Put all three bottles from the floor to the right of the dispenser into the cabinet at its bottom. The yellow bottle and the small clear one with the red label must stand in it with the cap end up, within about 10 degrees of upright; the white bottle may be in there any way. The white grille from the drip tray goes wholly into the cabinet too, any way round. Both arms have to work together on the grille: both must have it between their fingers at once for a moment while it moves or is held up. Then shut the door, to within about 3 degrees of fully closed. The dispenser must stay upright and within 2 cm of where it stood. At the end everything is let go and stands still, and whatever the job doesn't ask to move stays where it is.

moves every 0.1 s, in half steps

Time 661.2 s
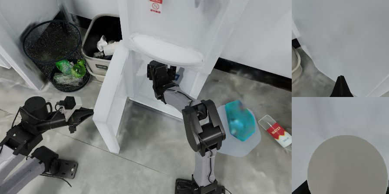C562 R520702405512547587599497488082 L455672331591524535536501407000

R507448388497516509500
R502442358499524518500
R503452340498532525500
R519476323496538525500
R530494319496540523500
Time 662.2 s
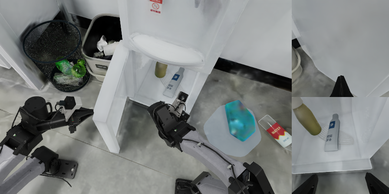C562 R531697346524560576588520457081 L455672331591524535536501407000

R641532370474558530500
R640528399473564537500
R633530416474568539500
R616528439476568538500
R602522455478566538500
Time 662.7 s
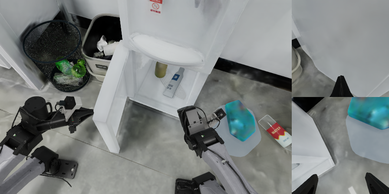C562 R559700332538575554555529421081 L455672331591524535536501407000

R600510478484566539500
R601498496490568538500
R606498502492568540500
R605500500494568541500
R611500497497570543500
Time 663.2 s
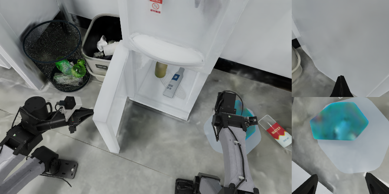C562 R585702332539588528501529404081 L455672331591524535536501407000

R611502497499570543500
R617504498501570544500
R619508497503570544500
R623512499507568543505
R621518499509568543505
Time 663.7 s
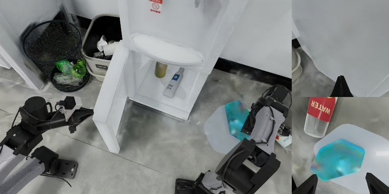C562 R616705332525596513449524417083 L455672331591524535536501407000

R619524499511566541505
R619528499511566541500
R603524500509556533500
R589520498508546525500
R550510498505530517500
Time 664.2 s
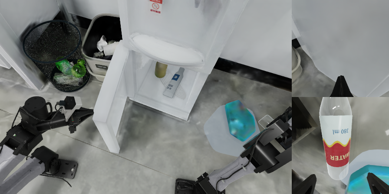C562 R644711333514598513420519444086 L455672331591524535536501407000

R526502498504520512500
R501498496500510510500
R489498496499508508500
R487500494497506509500
R485500494497506509500
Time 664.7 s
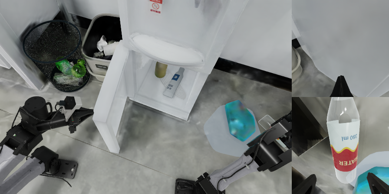C562 R648712333514598515417519448086 L455672331591524535536501407000

R485500494497504509500
R485500494497504509500
R489500494497504507500
R491500495497502505500
R495502497
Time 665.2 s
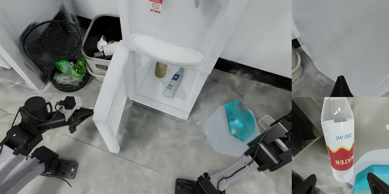C562 R646711332511599513415516449086 L455672331591524535536501407000

hold
hold
hold
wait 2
R519528517505500493493
R537556531510500486493
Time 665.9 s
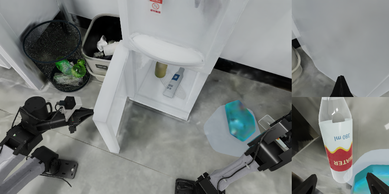C562 R646713332510599513415515449082 L455672331591524535536501407000

R529578528507500491491
R513592518504500497495
R499576508500500502495
R492556503500500502500
R497534505502498498493
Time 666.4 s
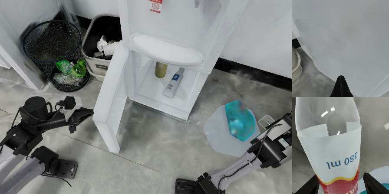C562 R647725333508599512415513449072 L455672331591524535536501407000

R499522504502498498494
R501516504502500498490
R499516504502500498493
R499516504502498498460
R499516504502498498460
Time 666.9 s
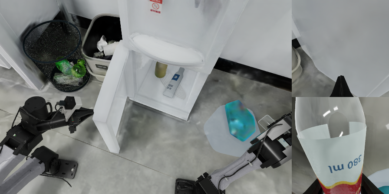C562 R648726334510599513415515450056 L455672331591524535536501407000

R496514503500498500460
R494514501500498500460
R494514501500498500460
R490508485502498498490
R485500470501496496490
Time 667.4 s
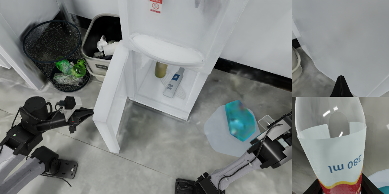C562 R648726334511598514415517450056 L455672331591524535536501407000

R465496447500496500490
R448492427495496507490
R430468418490498514490
R421444421487500518490
R426408445492498511490
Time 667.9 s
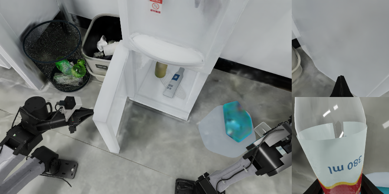C562 R639724324506599512414511450056 L455672331591524535536501407000

R437378461
R462386480501496494490
R483404495504496489490
R496434501504496489490
R498452500503498491490
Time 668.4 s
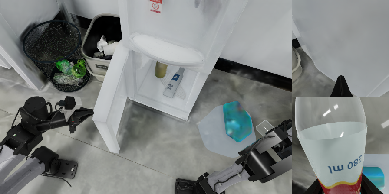C562 R635712321507599513414512450055 L455672331591524535536501407000

R496458499503498493490
R498458498503498493490
R498458500503498491490
R498458500503498491490
R500462500503498491490
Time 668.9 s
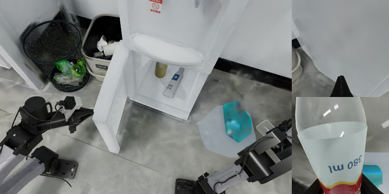C562 R634709321508599513414514450055 L455672331591524535536501407000

R500474502501498494490
R498490500
hold
R498506500
R502504500
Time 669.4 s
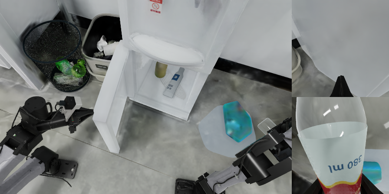C562 R634706321510598514415516450055 L455672331591524535536501407000

R502504498
R502504498
R502504498
R502504500
R502504500
R500504500
hold
R492484503500494486490
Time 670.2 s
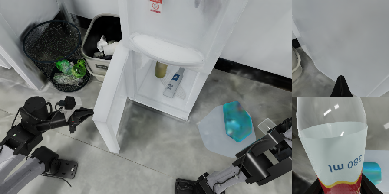C562 R634706321511599513415516450055 L455672331591524535536501407000

R483464507502490471490
R445444513503480453490
R420426517505474441490
R398430518504464435490
R394438519506462432490
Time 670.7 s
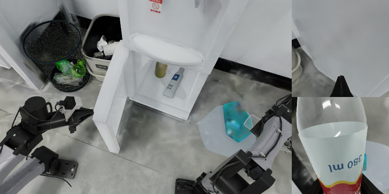C562 R614695323533593518435536433055 L455672331591524535536501407000

R393456517506458432490
R397462514508458434490
R405462515514458435490
R411458516520458436490
R416454519531458438490
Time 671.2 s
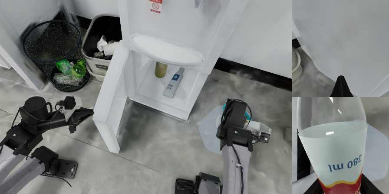C562 R586689325552575541484556419055 L455672331591524535536501407000

R417450525537456441490
R416444532546458446490
R411440538551458451490
R397434543556458457490
R387426542559460462490
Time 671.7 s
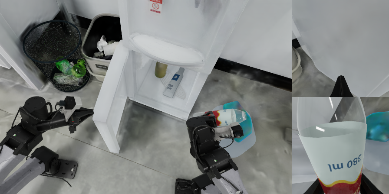C562 R561682330543544578537571439055 L455672331591524535536501407000

R366424537558460469490
R351422532555460475490
R342432535544462473490
R338444540533464468490
R352458562526472459490
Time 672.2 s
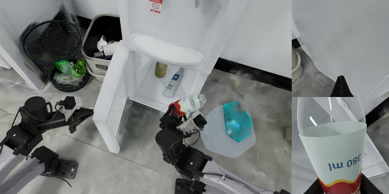C562 R527675337518519597572565474055 L455672331591524535536501407000

R363464578523476456490
R394470610521484454490
R412468633523486456490
R445468654526492459490
R467484661528494459490
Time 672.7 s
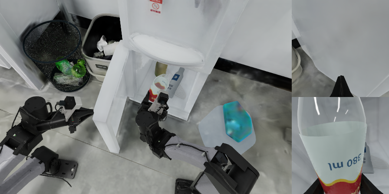C562 R510684360517513598594528480055 L455672331591524535536501407000

R491506647526496461490
R505518635525496466490
R514522599523498480490
R514520573522498497490
R507512541519498507490
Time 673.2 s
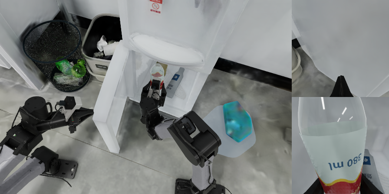C562 R513699380523509597597503477054 L455672331591524535536501407000

R500508526518496511490
R499502518516496512490
R500510514511496506490
R502510514507496505490
R502508512505496503490
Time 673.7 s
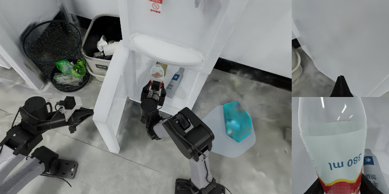C562 R513701381522505597597506477054 L455672331591524535536501407000

R504508512503496504490
R504508512503496504490
R504508512503496504490
R502510512503496504490
R502508510
R501508504
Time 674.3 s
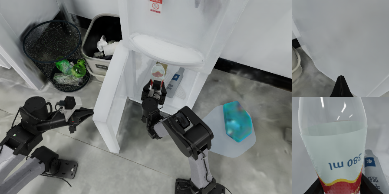C562 R513701383522504598597508478054 L455672331591524535536501407000

R500508500
R500508498
R500508498
R500508498
R500508498
R500508498
R500506498
R500508498
R500506498
R500506498
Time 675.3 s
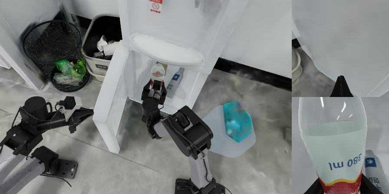C562 R513701383521504598597508479054 L455672331591524535536501407000

R500506498498500498521
R500506498498500498521
R500506498498500498518
R502494498
R502484498505502503500
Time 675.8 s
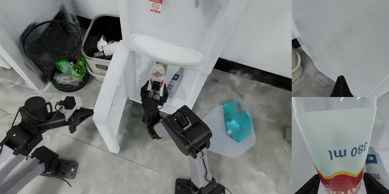C562 R513704383520507598598505480074 L455672331591524535536501407000

R502482500507502503500
R504476475509506505506
R506470450511510506506
R499474431507508507506
R484468424507504509500
R490470427499500518500
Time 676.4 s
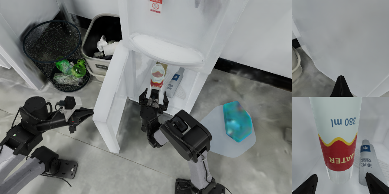C562 R511707373519510598598503480082 L455672331591524535536501407000

R505486430488500524500
R536500423475504532489
R553514415465504538489
R568530406460506541487
R572544404456506541493
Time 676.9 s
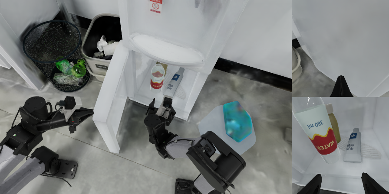C562 R519705357515527595595522479067 L455672331591524535536501407000

R576556405450510540492
R583564408445514539500
R581560410441518540500
R578560407438518540500
R576556405434522543500
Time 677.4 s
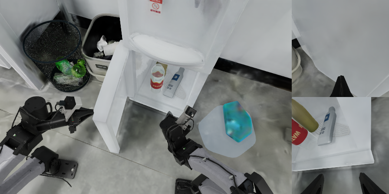C562 R535710342512555582583541461061 L455672331591524535536501407000

R572550404430526545500
R564540417433528547492
R552522433437530548492
R546516446441532548490
R541516453440534546493
